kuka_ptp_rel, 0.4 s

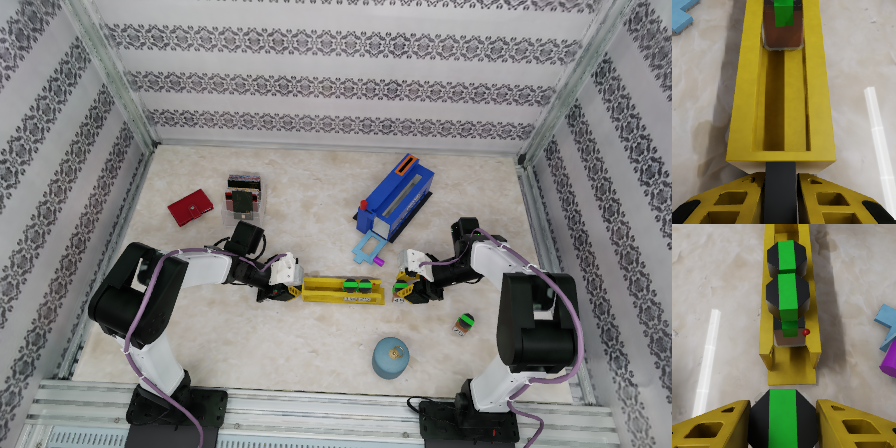R joints 2 98 54 -46 -50 -87, 269 -168 79, -2 76 -65, 100 0 -3, 30. L joints -21 103 45 -9 46 61, 273 79 30, 1 -76 -65, -100 0 -2, 12. Camera -121 -27 954, 53 2 -85, 5 -100 1

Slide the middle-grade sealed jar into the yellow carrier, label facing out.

R: PTP_REL {A1 -0.01, A2 -0.11, A3 -0.08, A4 0.17, A5 -0.02, A6 -0.01}
R: GRIP(0.0)
L: GRIP(0.0)
